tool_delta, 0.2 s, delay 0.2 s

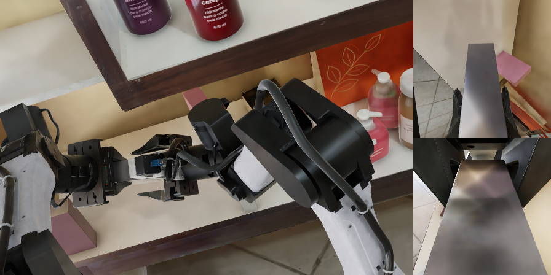R -318 717 596, -97 19 15, 2 -57 82, 66. L -338 685 576, 32 78 53, 3 -57 82, 31. Camera 850, -20 73 66, 96 27 0

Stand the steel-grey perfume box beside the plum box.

R500500500500500500458 L500500500500500500469
